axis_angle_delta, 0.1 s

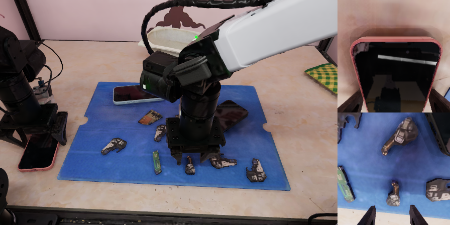R 149 -35 40, 2 3 -100, 11 -99 -3, 43. L 204 310 13, 1 0 -100, 13 -99 0, 83. Camera -154 -1 445, 74 3 -68, 4 -100 0

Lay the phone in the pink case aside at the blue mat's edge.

right position: -0.6 -0.6 0.2; rotation: -0.82 0.55 -0.18 2.9; gripper: 4.3
left position: -0.1 0.0 -0.2; rotation: 0.02 0.92 -0.38 1.3; gripper: 8.7
